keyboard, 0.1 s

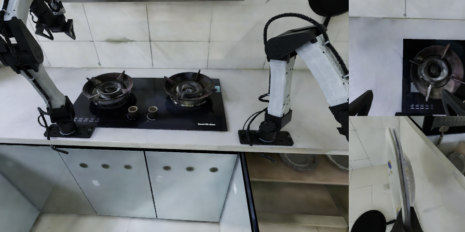R 637 466 441, 88 28 37, -29 96 -5, 7. L -485 323 888, 4 88 47, 100 -2 -5, 94. Camera 997, -2 66 75, 100 3 0

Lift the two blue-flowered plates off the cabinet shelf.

R> a2 r5 w19 q4 x7
